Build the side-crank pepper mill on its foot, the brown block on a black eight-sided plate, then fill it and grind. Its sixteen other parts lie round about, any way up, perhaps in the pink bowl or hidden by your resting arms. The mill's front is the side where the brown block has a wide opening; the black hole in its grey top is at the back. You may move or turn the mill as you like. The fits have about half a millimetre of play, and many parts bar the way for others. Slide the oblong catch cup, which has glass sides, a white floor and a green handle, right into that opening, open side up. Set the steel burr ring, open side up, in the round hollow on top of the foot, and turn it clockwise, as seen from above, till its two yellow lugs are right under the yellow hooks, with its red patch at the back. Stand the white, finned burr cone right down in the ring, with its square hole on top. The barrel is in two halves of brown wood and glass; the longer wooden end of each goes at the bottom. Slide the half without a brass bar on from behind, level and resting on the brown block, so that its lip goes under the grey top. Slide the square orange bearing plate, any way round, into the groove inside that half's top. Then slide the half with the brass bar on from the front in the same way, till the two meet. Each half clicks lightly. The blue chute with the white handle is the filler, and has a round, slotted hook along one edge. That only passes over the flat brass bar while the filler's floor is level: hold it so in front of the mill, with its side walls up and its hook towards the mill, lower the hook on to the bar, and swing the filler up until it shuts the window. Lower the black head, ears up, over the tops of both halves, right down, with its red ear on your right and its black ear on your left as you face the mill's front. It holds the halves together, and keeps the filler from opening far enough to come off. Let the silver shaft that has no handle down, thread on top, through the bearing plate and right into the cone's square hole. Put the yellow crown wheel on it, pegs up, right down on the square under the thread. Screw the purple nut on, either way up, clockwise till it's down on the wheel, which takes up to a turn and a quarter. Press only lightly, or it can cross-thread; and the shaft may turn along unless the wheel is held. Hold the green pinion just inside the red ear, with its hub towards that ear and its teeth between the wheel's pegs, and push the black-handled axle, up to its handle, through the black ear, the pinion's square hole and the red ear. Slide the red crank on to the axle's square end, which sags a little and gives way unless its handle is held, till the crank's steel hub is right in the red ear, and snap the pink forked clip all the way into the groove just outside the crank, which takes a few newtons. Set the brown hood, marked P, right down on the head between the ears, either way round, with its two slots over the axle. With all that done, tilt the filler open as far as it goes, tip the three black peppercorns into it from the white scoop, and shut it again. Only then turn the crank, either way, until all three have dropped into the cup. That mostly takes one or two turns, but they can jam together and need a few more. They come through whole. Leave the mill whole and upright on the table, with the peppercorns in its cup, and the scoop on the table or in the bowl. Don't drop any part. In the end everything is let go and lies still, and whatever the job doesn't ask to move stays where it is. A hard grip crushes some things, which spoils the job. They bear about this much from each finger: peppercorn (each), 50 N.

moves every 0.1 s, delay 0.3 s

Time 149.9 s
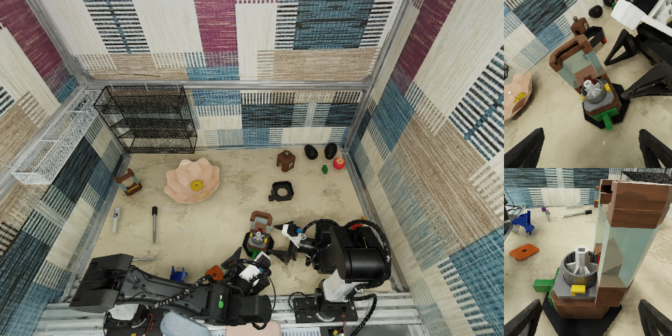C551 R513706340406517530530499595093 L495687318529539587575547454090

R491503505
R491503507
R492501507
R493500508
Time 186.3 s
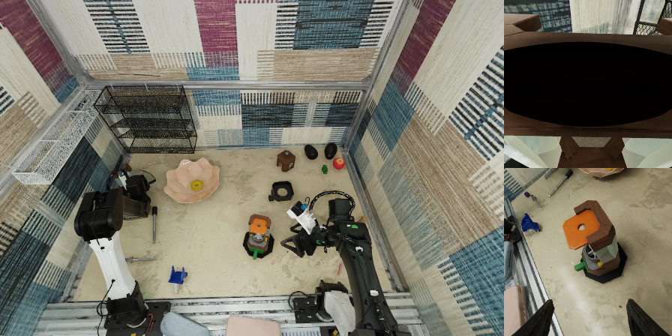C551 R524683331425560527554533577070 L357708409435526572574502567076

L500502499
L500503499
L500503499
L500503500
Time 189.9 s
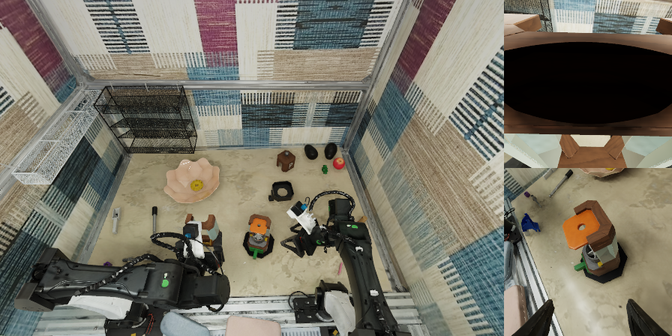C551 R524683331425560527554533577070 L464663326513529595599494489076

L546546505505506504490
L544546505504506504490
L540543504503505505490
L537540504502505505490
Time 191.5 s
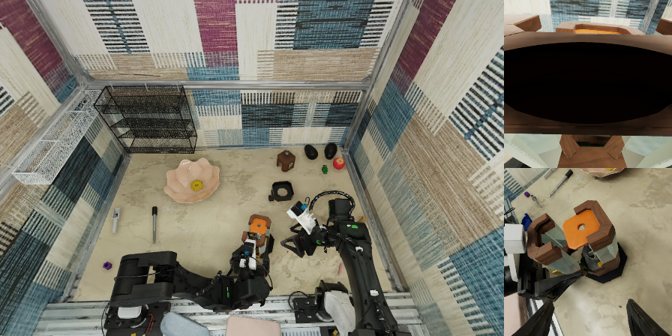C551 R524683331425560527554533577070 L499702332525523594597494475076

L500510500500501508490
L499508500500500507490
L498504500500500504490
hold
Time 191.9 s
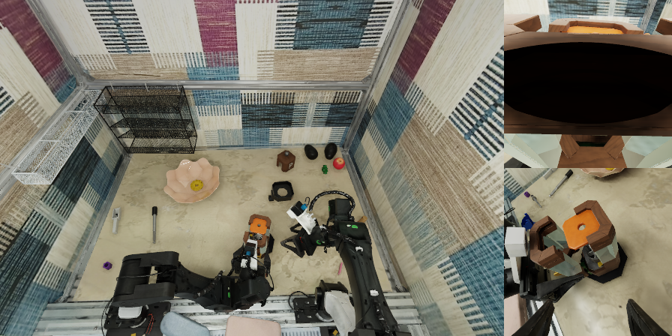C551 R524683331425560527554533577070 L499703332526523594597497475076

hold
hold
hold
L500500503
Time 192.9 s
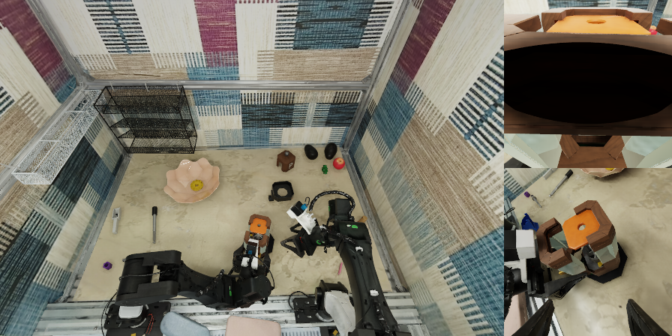C551 R524683331425560527554533577070 L499705334524525594597502475076

L504502508
L504501509
L504501508
L503501506
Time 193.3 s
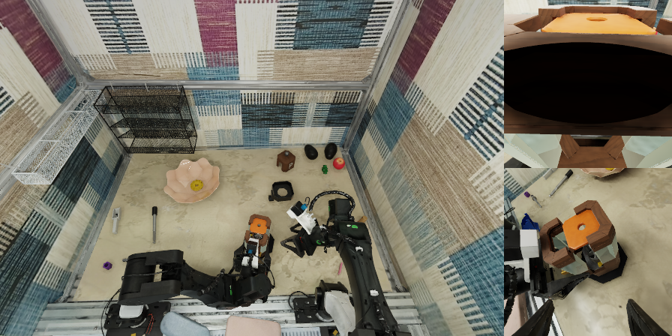C551 R524683331425560527554533577070 L499705335524525594597500475076

L502501505
L501501503
L501501502
L501501502
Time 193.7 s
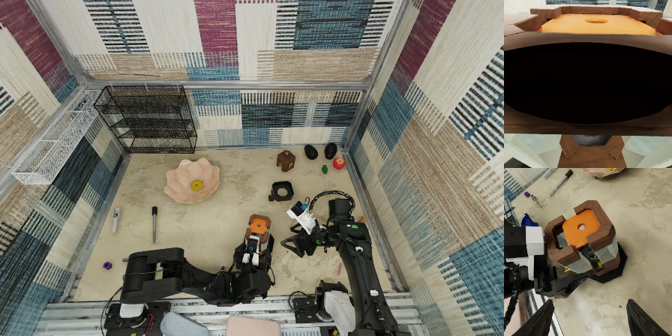C551 R524683331425560527554533577070 L500705336525525594597499474076

hold
hold
hold
hold
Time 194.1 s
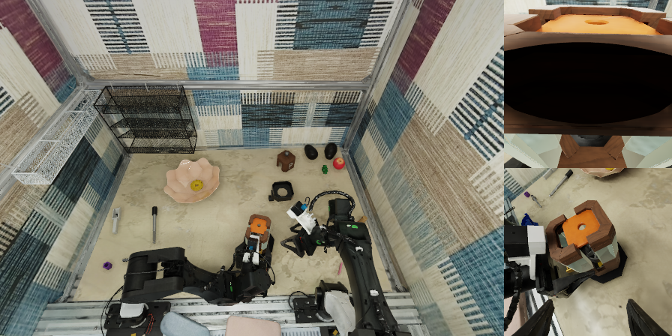C551 R524683331425560527554533577070 L500705337525524594597499475076

L501501502
L501501505500499500490
L502501508
L502500509
L501500506
L500501503
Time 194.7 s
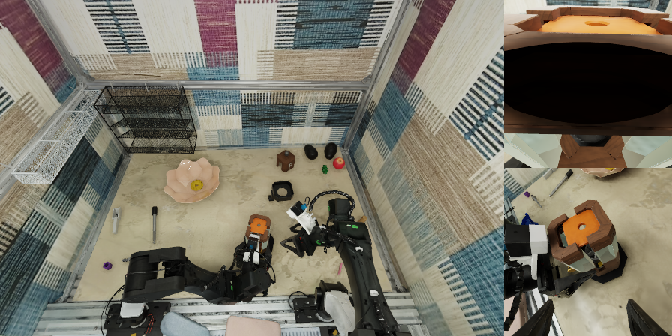C551 R524683331425560527554533577070 L501705338524524594597499475076

L500501503
L500501502
L500501502
L500501502
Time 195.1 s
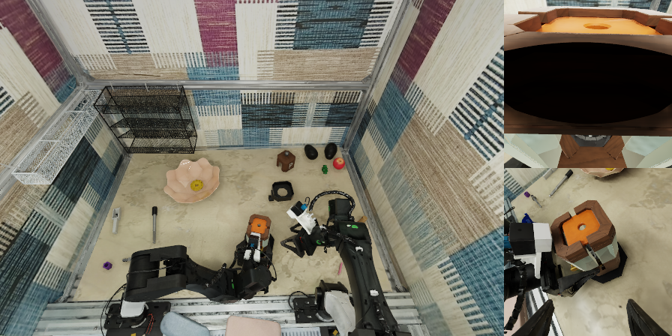C551 R524683331425560527554533577070 L501705339524524594597499476076

L500501502
hold
hold
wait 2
L499501500500500499515
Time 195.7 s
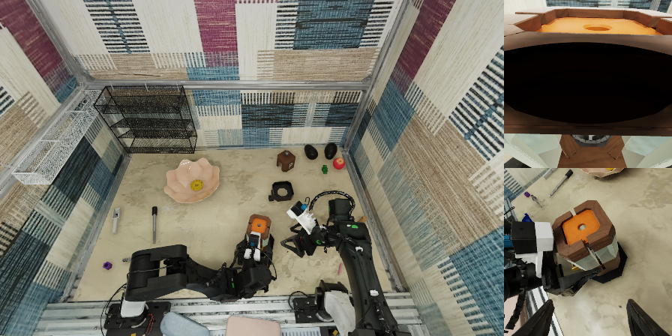C551 R524683331425560527554533577070 L501705340524524594597499475076

L499500500500500499515
L499501499500500500512
L500502497
L500502496
L500502497
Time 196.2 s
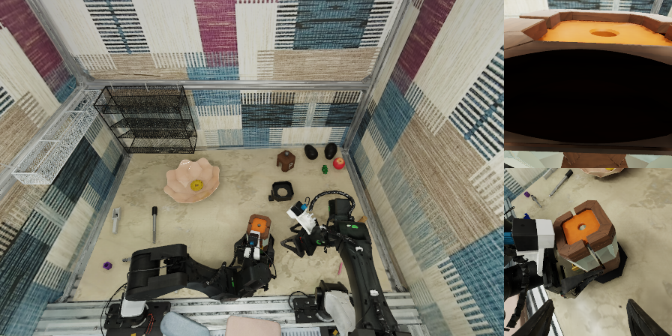C551 R524683331425560527554533577070 L501705341523524594597498477090

L500501494
L500501491
L499499487
L497498484
L493494480
L490490477
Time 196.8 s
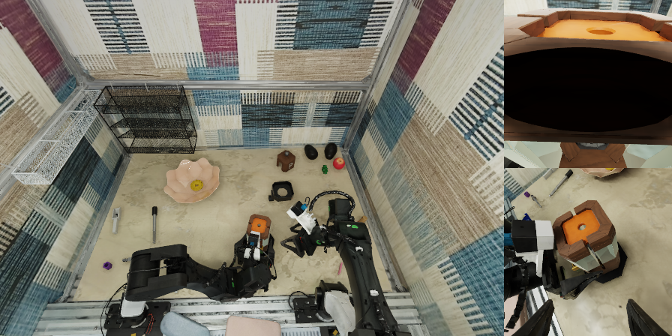C551 R524683331425560527554533577070 L501705340524524594597499475090

L489488480
L489486484
L489488491501497499500
L490490497501497499500
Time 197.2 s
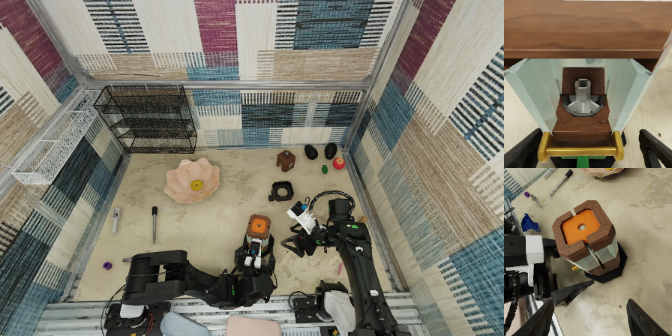C551 R524683331425560527554533577070 L501706333526525593596501473090

L491491500
L492490501
L492490500
L493490500
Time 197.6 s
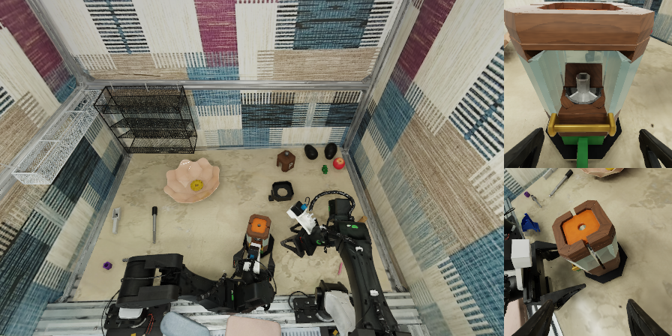C551 R524683331425560527554533577070 L501706330525526593597500474090

L494490500
L497494500
L498499500
hold
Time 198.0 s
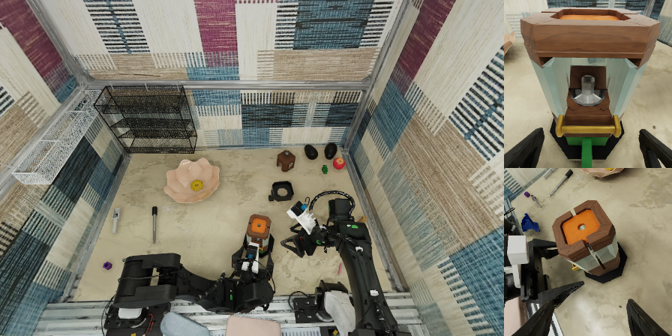C551 R524683331425560527554533577070 L499704330524525594597499475090

hold
hold
hold
R498506502504498503517 L499500495499502501500
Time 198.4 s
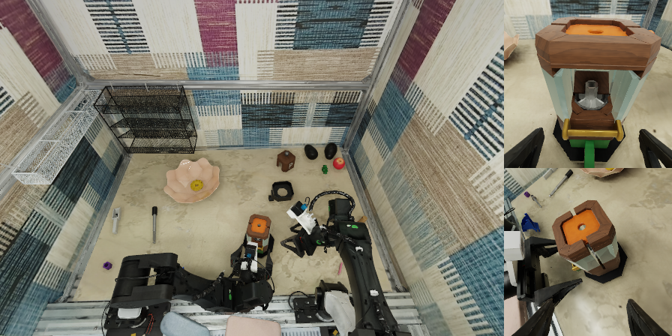C551 R524683331425560527554533577070 L499703330524524594597499476090

R497512504508496505517 L498499490499503501500
R494525507517491511515 L493495477498508502500
R491531512526486516506 L489491466497511501500
R489531515532483519500 L484490458496515501500
R488525518536482519500 L482492455495517501500
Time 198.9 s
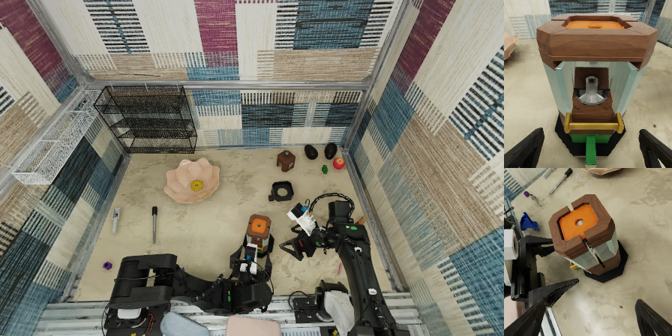C551 R524687331424559527553533578088 L498703328525525594597501474090

R489514519537484517500 L476500459495516503500
R491507518536486515500 L472506463495515504500
R492501516533488513500 L475510475495511503500
R493501512529489511500 L480512484496507503500
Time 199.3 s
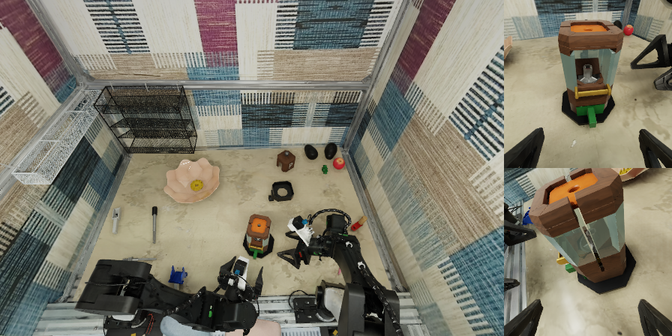C551 R521703332411539525537528589092 L490698313541527587591501458090

R489500509524492509500 L490509493497503502500
R484499508519493507500 L497507496497502501500
R483496506514495505500 L501504498
R485492509510497504500 L501504498
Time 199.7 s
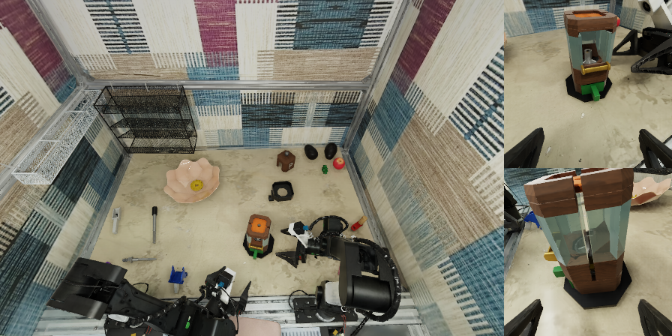C551 R519707336406525524528513595092 L483700308547529583587502450090

R491490509508499503500 L502503498
R495491506506499503500 L502503498
R497494504504500502500 L502503499
R497496501 L501502499
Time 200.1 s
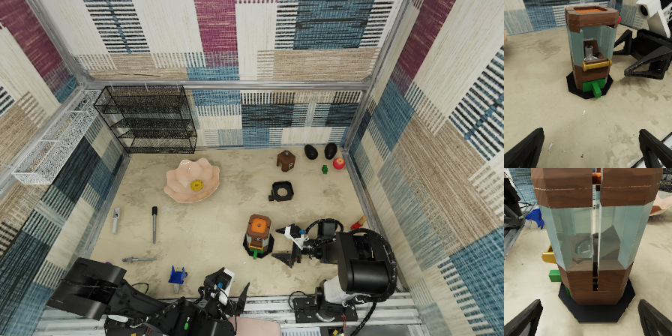C551 R515708337404519522523503597092 L482701307547530583587502450090

R497498499
R497498499
R498499498
R499500498
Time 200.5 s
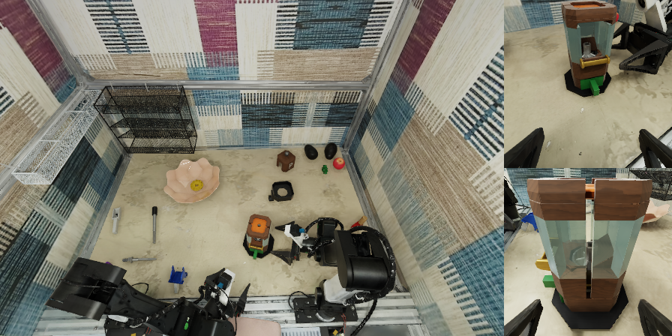C551 R515706339404517524524500597092 L483701307548532582586502449090

R499501498
hold
hold
hold
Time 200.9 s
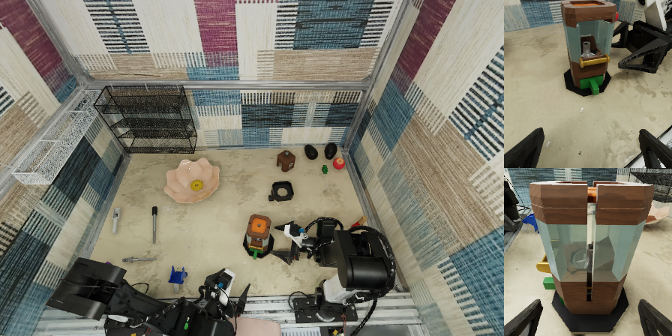C551 R514706339404517524524499597092 L483702307548532582586502449090

hold
R499500501
R497500501
R493501503
R490501506
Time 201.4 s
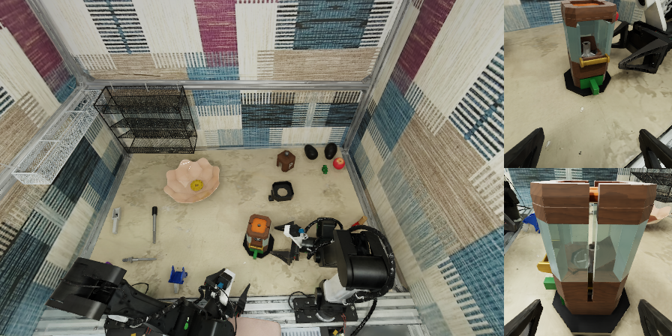C551 R514706338404517523524500597092 L483702307548532582586502449090

R490501508
R492499511503503499500
R493498511504504498500
R493499511504504498500
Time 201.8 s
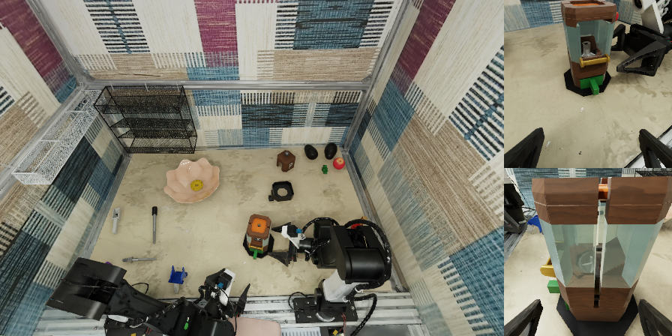C551 R511707337403516519520503598092 L483702307548532582586502449090

R493499511503504499500
R493500511502504499500
R492500509502504499500
R492499508502504499500
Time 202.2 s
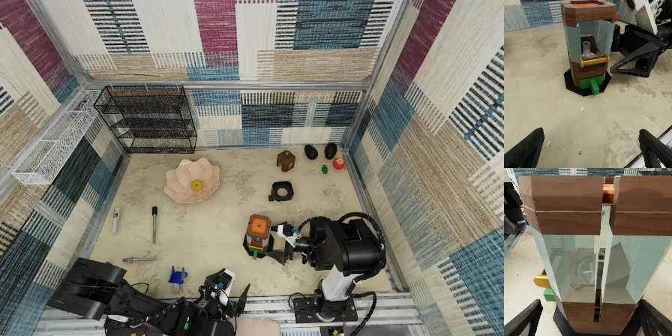C551 R508707338403516520520501598092 L483702307548532582586502449090

R494499508502504499500
R497499507502504500500
R499499507502503500500
R500500506502503499500
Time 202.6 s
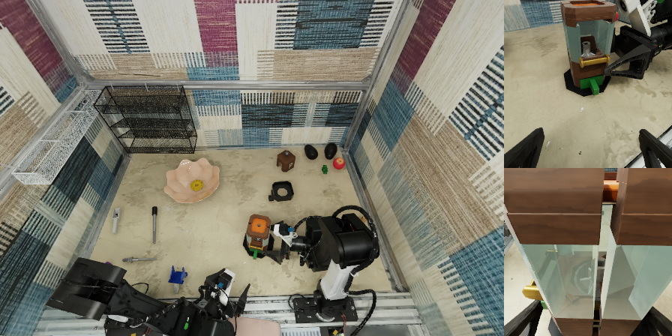C551 R505708339403517520521501598092 L483702307548532582586502449090

R501499506502503499500
R501499506502503499500
R501499506502503499500
R501499505502502499500
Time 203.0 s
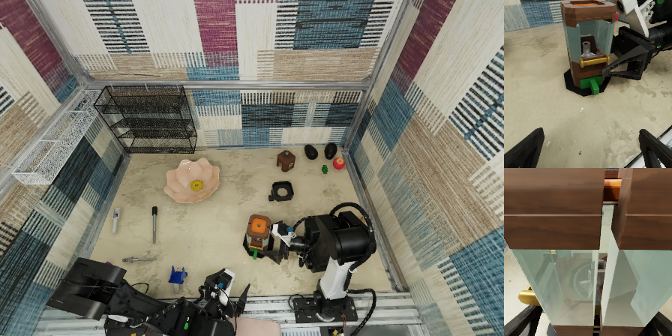C551 R504708339404516521521501598092 L483702307548532582586502449090

R501498504
R500498503
R500499502
hold
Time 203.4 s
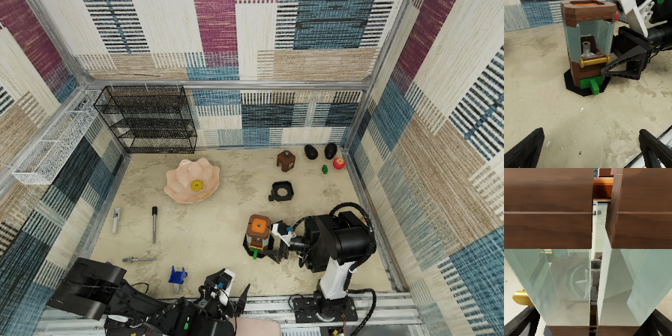C551 R505708340404517522523500597092 L483702307548532582586502449090

hold
hold
hold
hold
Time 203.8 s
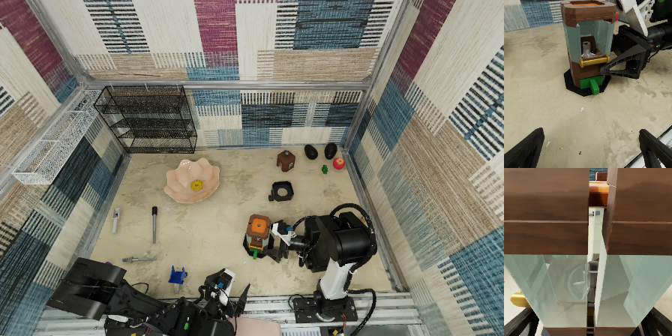C551 R505708341404517523523499597092 L483702307548532582586502449090

hold
R500500500500500500478
R500500500500500500478
R500500500500500500488
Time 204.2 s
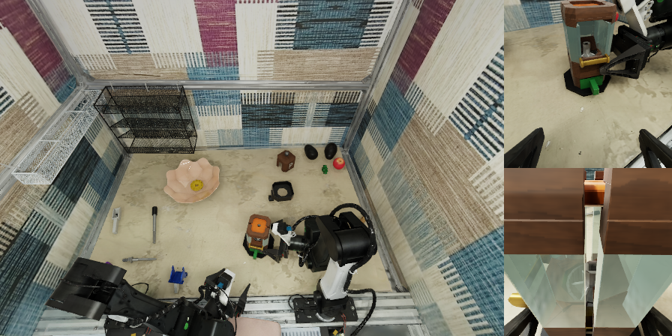C551 R505708341404517523523500597092 L483701307548532582586502449090

R500500498500500501495
R500500498500500501495
R500499499500500501495
R500500498500500500505
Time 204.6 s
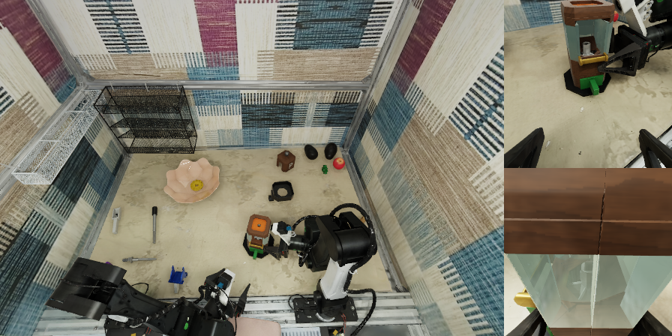C551 R505708341404517524524499597076 L483701307548532582586502449090

hold
hold
hold
R500500499500499500517
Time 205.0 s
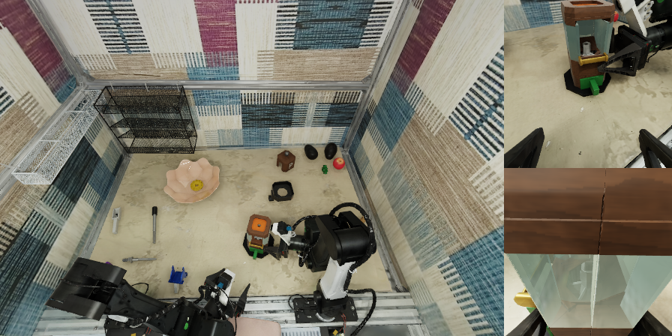C551 R505708341404517524524499597076 L483701307548532582586502449090

R500500499500499500517
R503499499500500500511
R507499499
R514498498
R519497497
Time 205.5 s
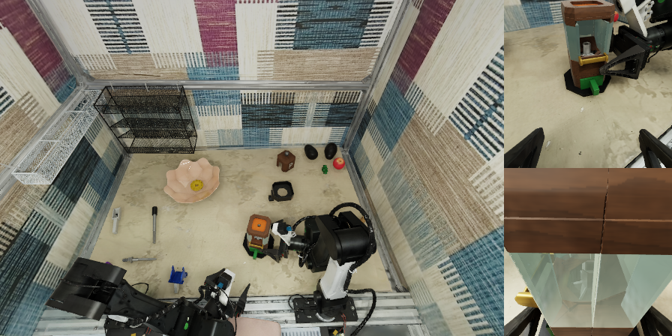C551 R505708341404517524524499597092 L483701307548532582586502449090

R526497493
R530498489497498500500
R526500488496497500500
R519501486494496501500
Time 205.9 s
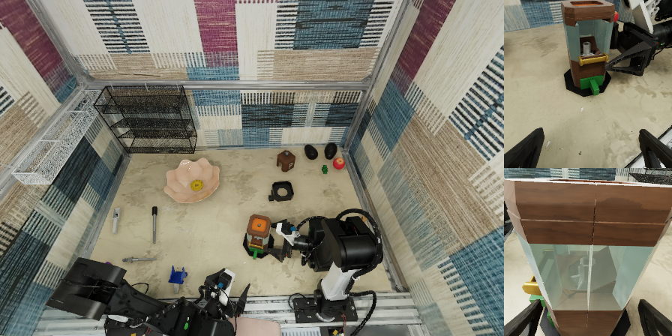C551 R509706341405516526526497597092 L483701307548532582586502449090

R509505484492495502500
R503504484492496503500
R500501488495497503500
R500499493496498502500
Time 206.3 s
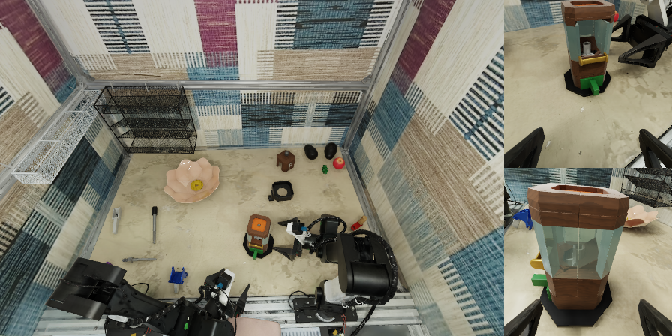C551 R518705341405518527526493596092 L483701307548532582586502449090

R500497497498499502500
R501496499498500502500
R501496500
R501497501
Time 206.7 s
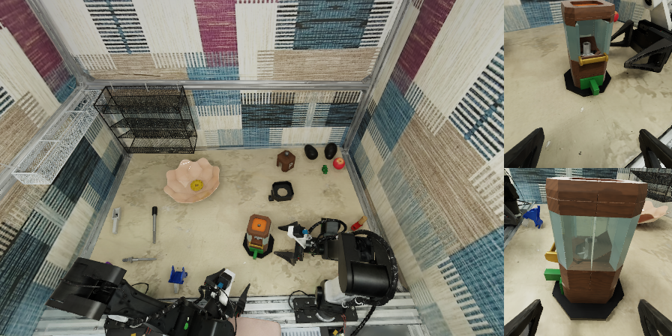C551 R518706338405518523523497597092 L483701307548532582586502449090

R500497501
R500498501
hold
hold
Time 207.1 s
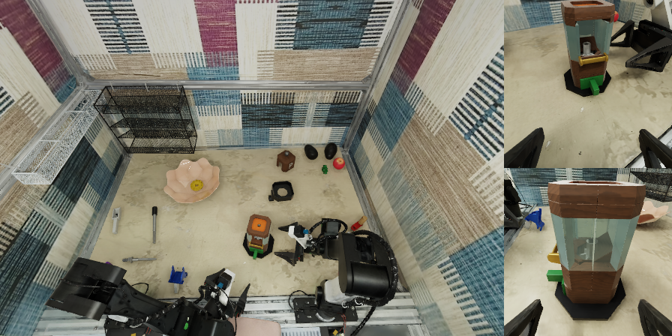C551 R518706338404517523523499597092 L483701307548532582586502449090

hold
hold
R503496503501501499500 L498499503497499501481
R506493505503501498500 L496498506494499503481
R513484509507503495500 L487496510486498506476
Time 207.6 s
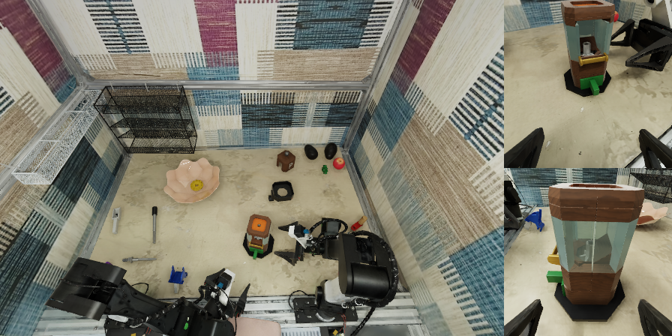C551 R518705338404517523523498597092 L483701307548532582586502449090

R517479509510504493500 L481495511478498510486
R517475503510504492500 L466494508470496512493
R515476497508503491500 L452497503465495516500
R512479491506502491500 L435503495462493519500
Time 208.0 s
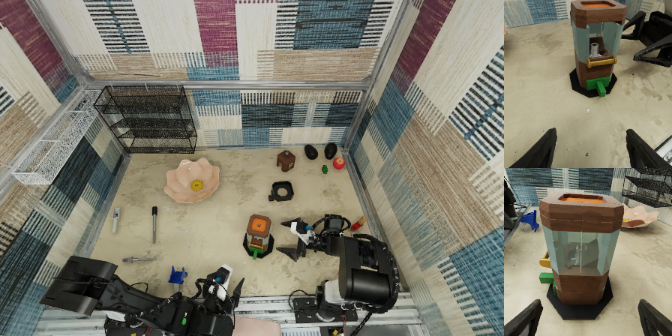C551 R521701341405517527526492596092 L480699310545537581588499452062

R511482488504502491500 L424506488460491521500
R508486485502501492500 L421509482462490521500
R505488485501500492500 L422509479464490520500
R502493486500499494500 L427513481466491520500
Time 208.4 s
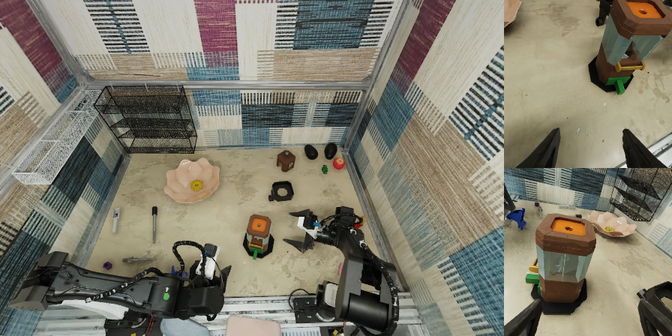C551 R527690344408519535530477593092 L468692314537561570592489462059

R501497488499499495500 L432515484466492519500
R500502490497500496500 L443515484467494516500
R500505493497500496500 L454513481469498512500
R500505495498500496500 L470514480474502507500
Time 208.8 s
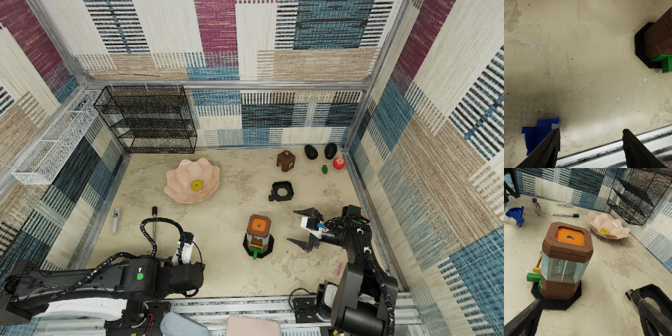C551 R529684342410522537530470591092 L444693314515586549598493482059

R500506497497499497500 L482515482480505504500
R501507497497499497500 L492516484486507502500
R501506497497500497500 L497517486489507502500
R501505498498500498500 L500512489492506501500
